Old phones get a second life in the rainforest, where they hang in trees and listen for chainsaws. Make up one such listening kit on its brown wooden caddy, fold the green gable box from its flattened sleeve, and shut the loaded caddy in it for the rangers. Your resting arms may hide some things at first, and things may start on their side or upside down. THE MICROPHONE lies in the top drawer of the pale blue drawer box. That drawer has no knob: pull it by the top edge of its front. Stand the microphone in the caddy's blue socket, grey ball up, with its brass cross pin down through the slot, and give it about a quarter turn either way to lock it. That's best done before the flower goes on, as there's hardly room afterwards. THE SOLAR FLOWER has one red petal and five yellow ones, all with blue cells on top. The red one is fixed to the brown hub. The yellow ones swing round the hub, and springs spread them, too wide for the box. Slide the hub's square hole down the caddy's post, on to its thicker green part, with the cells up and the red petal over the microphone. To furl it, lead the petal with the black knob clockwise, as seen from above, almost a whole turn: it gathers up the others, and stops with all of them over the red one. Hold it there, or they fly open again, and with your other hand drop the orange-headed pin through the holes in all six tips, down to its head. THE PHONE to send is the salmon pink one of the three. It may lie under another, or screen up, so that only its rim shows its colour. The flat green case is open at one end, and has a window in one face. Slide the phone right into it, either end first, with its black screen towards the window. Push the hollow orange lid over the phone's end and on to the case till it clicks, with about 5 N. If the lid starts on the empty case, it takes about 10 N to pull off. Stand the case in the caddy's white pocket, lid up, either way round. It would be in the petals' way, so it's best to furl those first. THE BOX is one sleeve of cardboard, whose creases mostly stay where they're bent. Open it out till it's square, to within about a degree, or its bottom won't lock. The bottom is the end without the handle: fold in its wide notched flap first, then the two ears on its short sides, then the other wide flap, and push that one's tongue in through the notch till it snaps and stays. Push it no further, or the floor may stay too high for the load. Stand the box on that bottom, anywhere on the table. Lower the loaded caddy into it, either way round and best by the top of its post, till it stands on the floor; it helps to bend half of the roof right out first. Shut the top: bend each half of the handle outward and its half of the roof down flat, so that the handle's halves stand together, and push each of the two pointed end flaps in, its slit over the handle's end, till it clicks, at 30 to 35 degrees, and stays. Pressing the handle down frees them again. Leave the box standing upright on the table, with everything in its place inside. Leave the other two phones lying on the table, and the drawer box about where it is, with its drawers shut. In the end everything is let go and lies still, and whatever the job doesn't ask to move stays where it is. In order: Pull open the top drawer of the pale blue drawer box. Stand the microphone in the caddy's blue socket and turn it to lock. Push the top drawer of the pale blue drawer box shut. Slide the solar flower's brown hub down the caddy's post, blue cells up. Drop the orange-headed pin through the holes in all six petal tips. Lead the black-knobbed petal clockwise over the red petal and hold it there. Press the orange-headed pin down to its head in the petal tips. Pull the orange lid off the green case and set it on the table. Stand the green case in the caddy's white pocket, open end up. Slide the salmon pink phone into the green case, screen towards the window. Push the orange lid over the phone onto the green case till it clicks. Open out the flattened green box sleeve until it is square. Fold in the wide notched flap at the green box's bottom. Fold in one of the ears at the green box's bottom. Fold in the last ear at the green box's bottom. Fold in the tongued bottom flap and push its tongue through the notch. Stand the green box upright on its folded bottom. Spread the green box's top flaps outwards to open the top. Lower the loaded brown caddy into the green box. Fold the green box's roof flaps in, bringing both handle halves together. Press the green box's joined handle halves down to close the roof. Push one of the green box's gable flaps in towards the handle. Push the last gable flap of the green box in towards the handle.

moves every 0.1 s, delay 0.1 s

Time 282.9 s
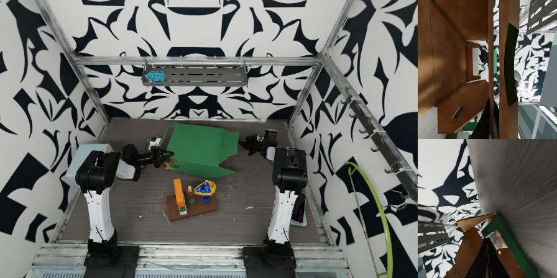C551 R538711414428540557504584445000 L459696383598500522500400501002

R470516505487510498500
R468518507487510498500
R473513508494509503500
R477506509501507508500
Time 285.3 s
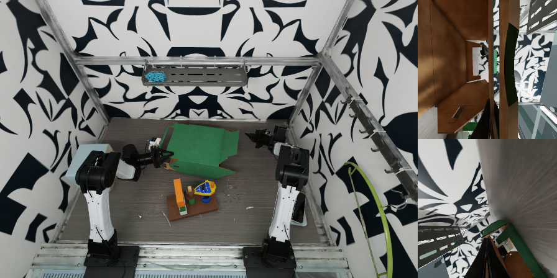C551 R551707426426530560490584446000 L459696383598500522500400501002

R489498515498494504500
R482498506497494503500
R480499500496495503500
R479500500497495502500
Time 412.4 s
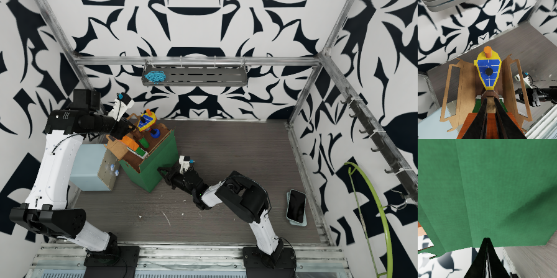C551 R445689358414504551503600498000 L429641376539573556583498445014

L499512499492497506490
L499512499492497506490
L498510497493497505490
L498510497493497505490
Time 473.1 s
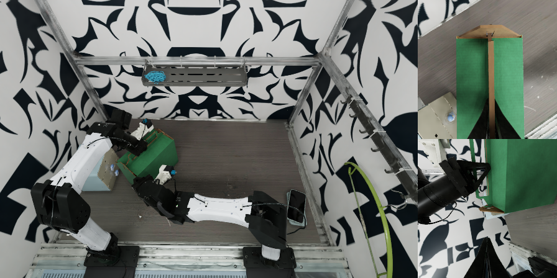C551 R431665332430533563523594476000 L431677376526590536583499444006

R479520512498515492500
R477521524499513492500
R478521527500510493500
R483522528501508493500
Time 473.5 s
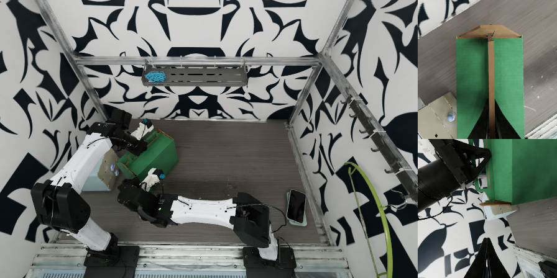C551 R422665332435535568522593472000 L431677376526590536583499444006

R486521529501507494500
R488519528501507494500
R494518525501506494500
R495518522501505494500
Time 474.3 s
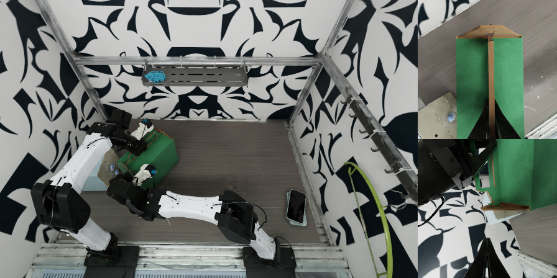C551 R415666338437536569522593471000 L431677376526590536583499444006

R494520520501504494500
R495520519501504493500
R497520517501503493500
R499520515501503493500
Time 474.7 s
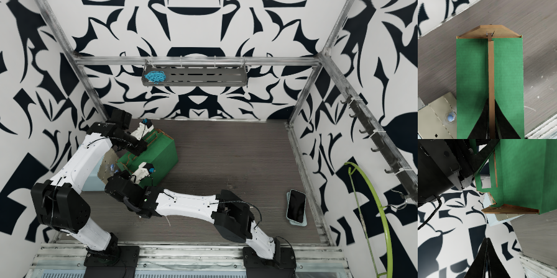C551 R413666340438536570521593471000 L431677376526590536583499444006

R501521514501503493500
R500520514501503494500
R500520514501504494500
R501519514501504494500
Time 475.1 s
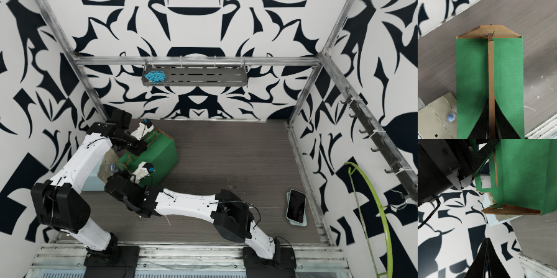C551 R412667341438536569522593471000 L431677376526590536583499444006

R501518512501504494500
R503512509501503496500
R502502505501502498500
R502496502
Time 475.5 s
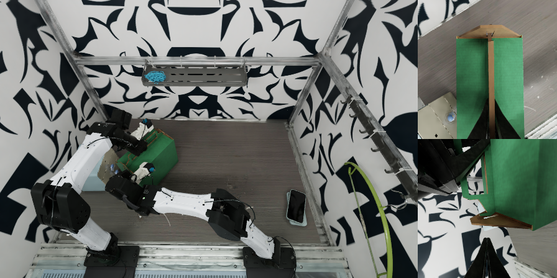C551 R412672343441540570527592471000 L431677376526590536583499444006

R501495501
R501498500
hold
hold
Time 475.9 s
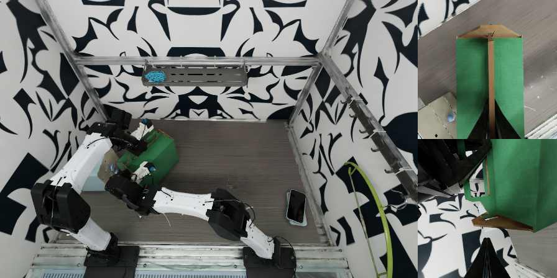C551 R413672344442539571527592471000 L431677376526590536583499444006

hold
R502498503
R505496506
R508495509
R509494510
R507494505
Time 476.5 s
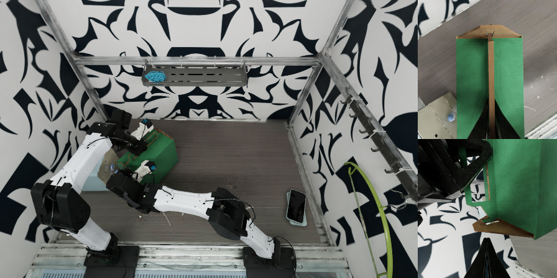C551 R414672346443539572527592471000 L431677376526590536583499444006

R504493500
R503491498500497502500
R504491499500497502500
R505491501500497503500
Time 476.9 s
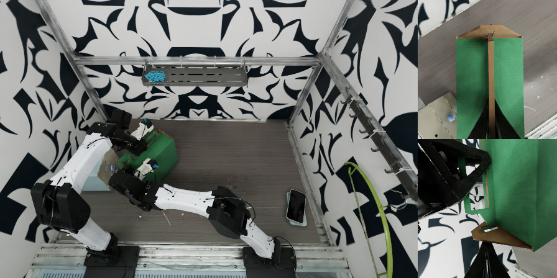C551 R415673348444540573528591471000 L431677376526590536583499444006

R506488503500497503500
R506485504500498504500
R506482504500498504500
R507483506500498504500
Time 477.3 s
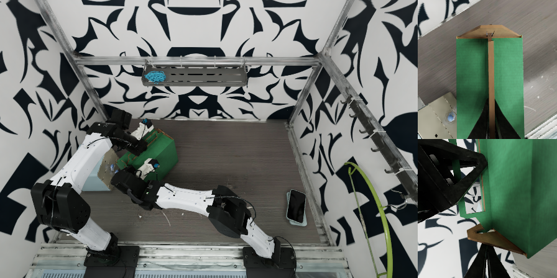C551 R416675349444541572529591470000 L431677376526590536583499444006

R509484507500499504500
R510485509501499504500
R510485510501500504500
R510486510501500504500
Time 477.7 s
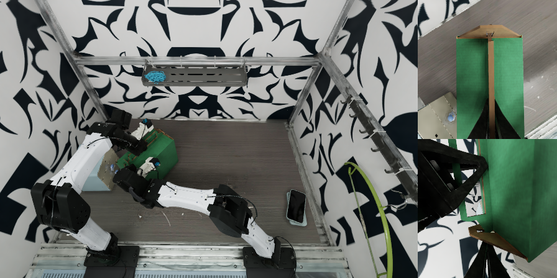C551 R417674351443541571529591470000 L431677376526589536583499444006

R509486509501499504500
R509488506501499503500
R509490507
R509490507
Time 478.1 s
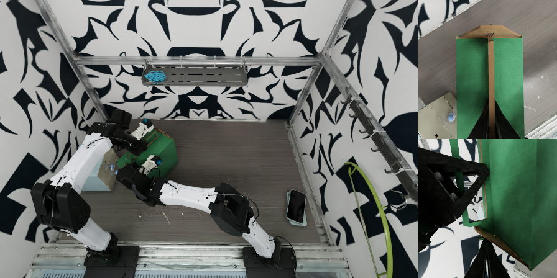C551 R417674352442540571528592471000 L431677376526589536583499444006

R509490507
R509491507
R509491506
R509491506
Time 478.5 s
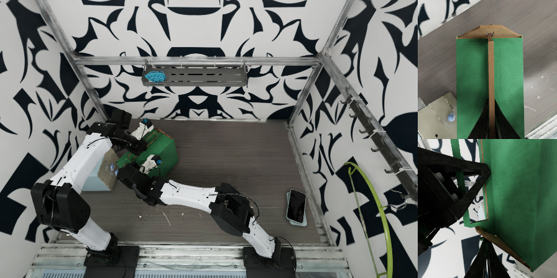C551 R417673353442540571527592471000 L431677376526589536583499444006

R509492506
R506494505
R503499503
R501503501
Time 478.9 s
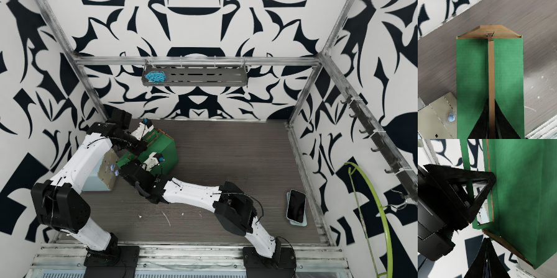C551 R419670354441538571525592471000 L431677376526589536583499444006

R501504500
R501504500
R500504500
R500504500
R501504500
R501503500
R500504500
R500503500
R501503500
R499502496
R497500492
R495498488
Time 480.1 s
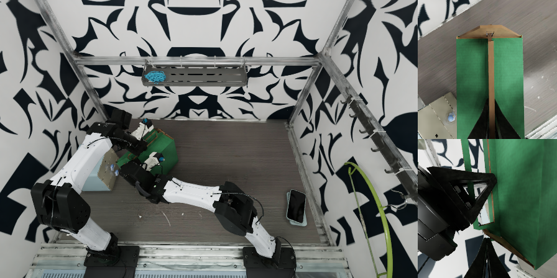C551 R420670354442538572525593472000 L431677376526589537583499444006

R493497485
R494494480
R495490476498497501500
R499485470498496502500
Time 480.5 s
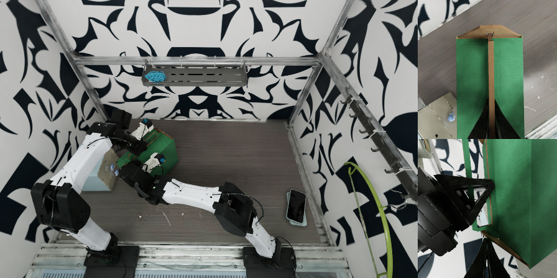C551 R421671354446539575527592472000 L431677376526589537583499444006

R503479467498495504500
R508475465498495505500
R510471466498495506500
R517473469499494507500
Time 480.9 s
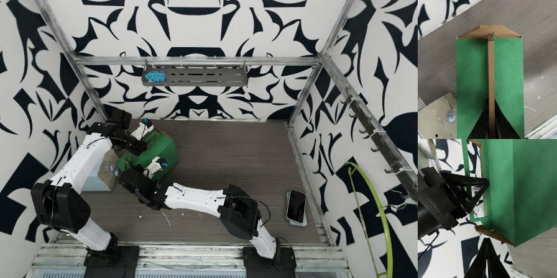C551 R425670348447541575530591471000 L431677376526589537583499444006

R523478471500493507500
R530484477501492508500
R529483481502491511500
R514480485502491511500
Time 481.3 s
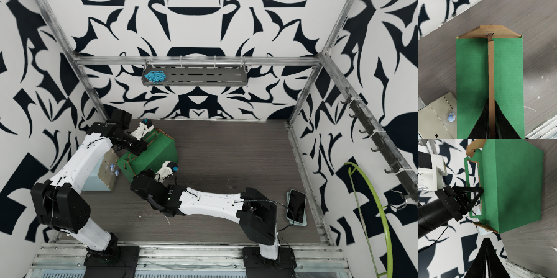C551 R438669342447542574531591471000 L431677376526589537583499444006

R509479486502489512500
R507479489502489512500
R512485488502488510500
R503481489501489510500
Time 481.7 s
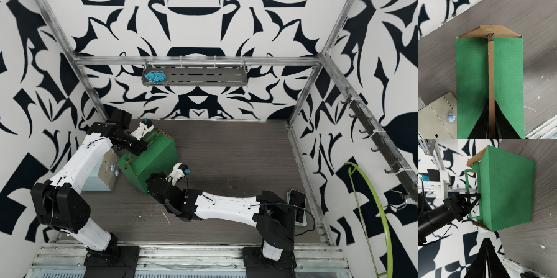C551 R447670341444539573529592474000 L431677376526589537583499444006

R498479488502489510500
R496480487501489510500
R499485487501490508500
R498484488501490508500
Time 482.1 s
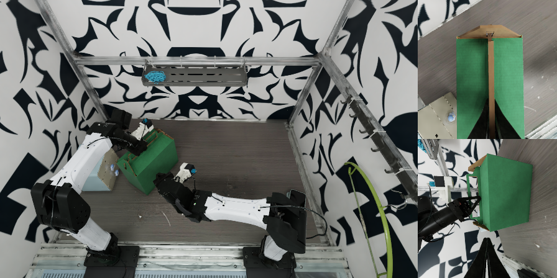C551 R452669341441537572528593476000 L431677376526589537583499444006

R496483488501490508500
R496483488501490508500
R496484488501491508500
R496484488501491508500
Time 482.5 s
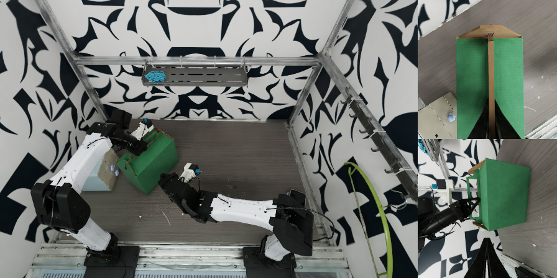C551 R455670340440536572527593477000 L431677376526589537583499444006

R493484489501491508500
R490483489501491508500
R488483489501491507500
R487483489500491507500
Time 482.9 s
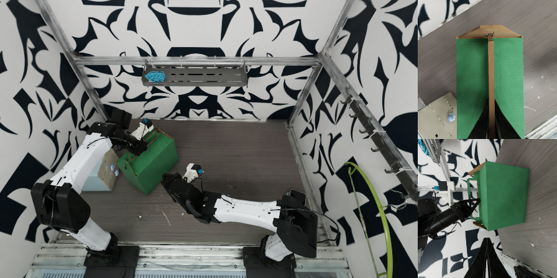C551 R457670340439535572527594477000 L431677376526589537583499444006

R488484489500492507500
R488484489500492507500
R489485490500493506500
R491489493500495505500
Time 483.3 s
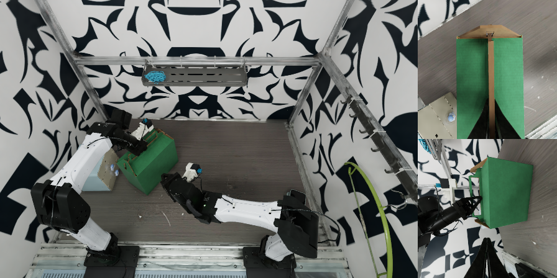C551 R456668339436533570525594478000 L431677376526589537583499444006

R494493495500497503500
R496496498
R498497499
R499498500
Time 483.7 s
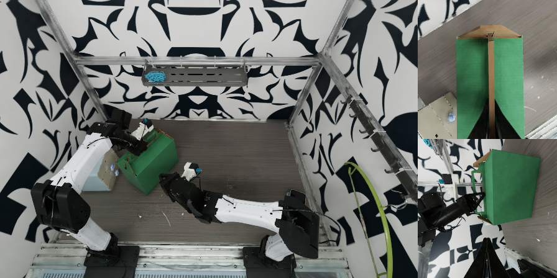C551 R455666338433531567523595479000 L431677376526589537583499444006

R499498500
R499498500
R499498500
hold
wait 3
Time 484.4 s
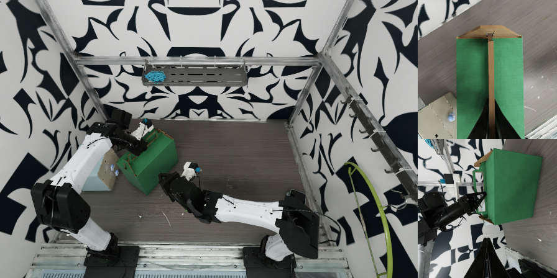C551 R454665338432530567522595479000 L431677376526589536583499444006

hold
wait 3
R501502501500500499540 L500499500500500500529
R501501501500500499540 L500498500500500500529
R501502500500500499526 L498501499499499501518
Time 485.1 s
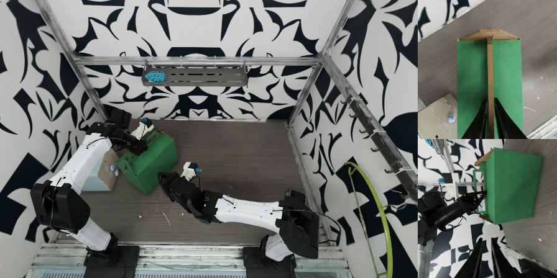C551 R454665338432530567522595479026 L432675377527588539582499443024

R501502501 L496510497496499502500
L496516495493499503500
L496517495493499503500
L496517494493499503500
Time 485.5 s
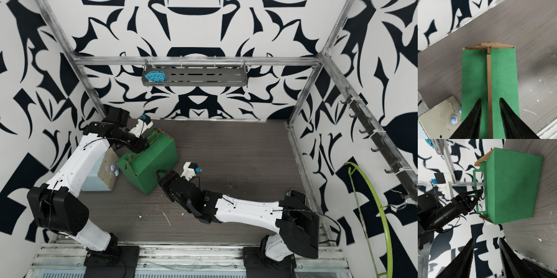C551 R454665338432530567522595479040 L432672378529586542582500443033

L496517495493499503500
L496509496494499503500
L497500497495499502500
L497487498
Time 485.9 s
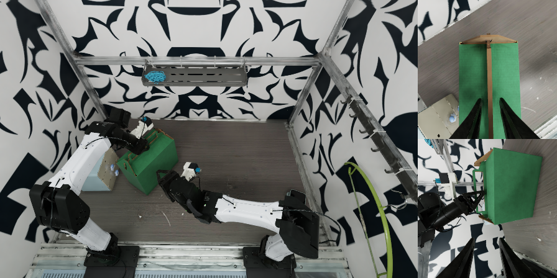C551 R454665338432530567522595479040 L432675377527589538582499443033

L498476499
L496471495502499500500
L494471491501500499500
L492473488501500499500
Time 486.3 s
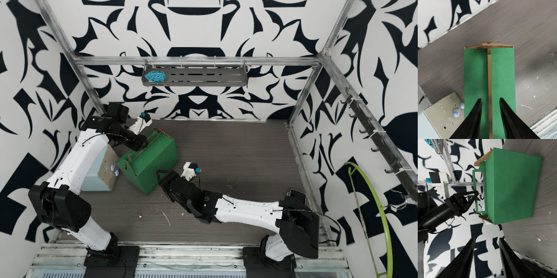C551 R454665338432531567523595479040 L432668377527588538582499443033

L491472487
L492473488502500498500
L496478489502500498500
L497479490503500497500
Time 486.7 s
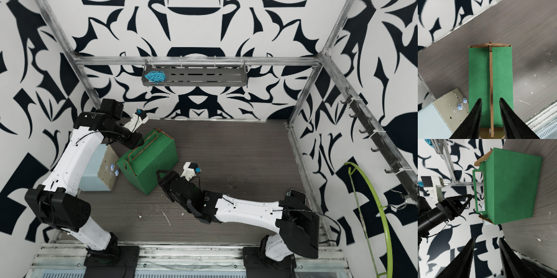C551 R454665338432531567523595479040 L429662375526588538583500444033

L497480490503500497500
L497479492504500497500
L497478493504500497500
L498478493504501497500
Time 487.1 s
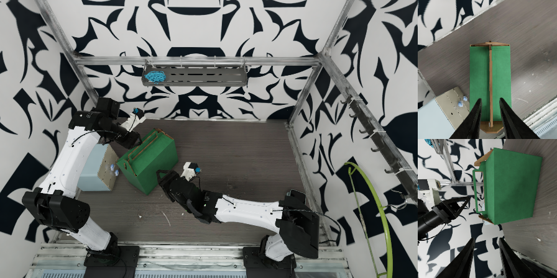C551 R454665338432531567523595479040 L428660373527588539583499444033

L498479493504501498500
L498480493504500498500
L499484493504500498500
L499486494504500498500
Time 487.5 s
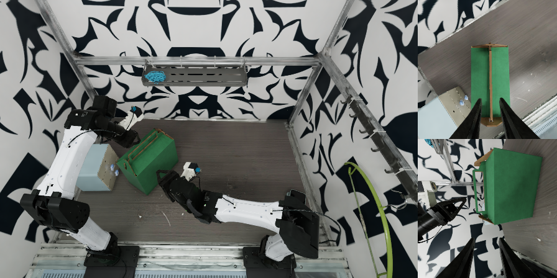C551 R454665338432531567523595479040 L428657373528588539583499444033

L499487495503500498500
L499489496503500498500
L499490497503500498500
L500490497503500498500
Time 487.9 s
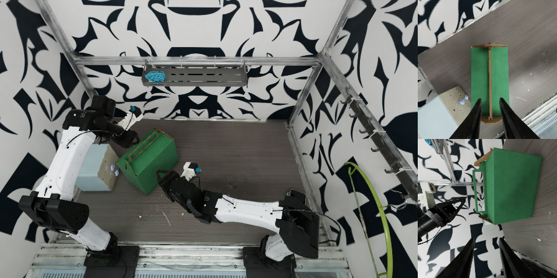C551 R454665338432531567523595479040 L427656372528587540583499444033

L500490498503500498500
L500493498
L500496500
hold
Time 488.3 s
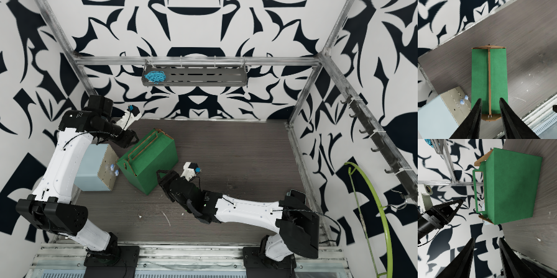C551 R454665338432531567523595479040 L427654371529586542583499444033

hold
hold
hold
hold
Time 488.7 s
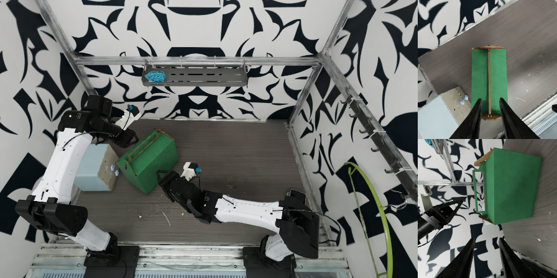C551 R454665338432531567523595479040 L427653371530586542583499444033

hold
hold
hold
hold
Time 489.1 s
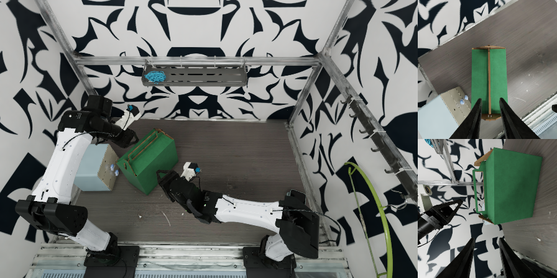C551 R454665338432531567523595479040 L427653371530586542583499444033

hold
hold
hold
hold
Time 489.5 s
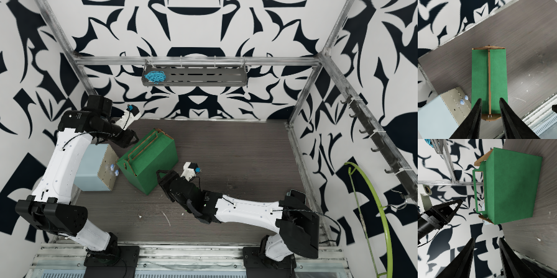C551 R454665338432531567523595479040 L427653371530586542583499444033

done
